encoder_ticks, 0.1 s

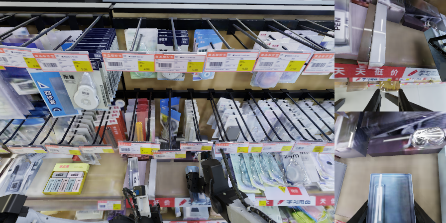R joints 16 54 13 -4 -3 22, 246 -152 53, 66 24 -71, 3 -96 -29, 55. L joints -87 69 24 -20 -46 -82, 131 11 74, 73 -27 -63, -5 -94 35, 26. Camera -94 -14 749, 72 -5 -69, -5 -100 1
2231,2664,2192,2002,2019,2296,55,1057,2829,2326,1824,1525,1111,26

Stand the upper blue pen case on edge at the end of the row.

2322,2716,2163,2153,2054,2449,43,1037,2785,2267,1929,1532,1065,31
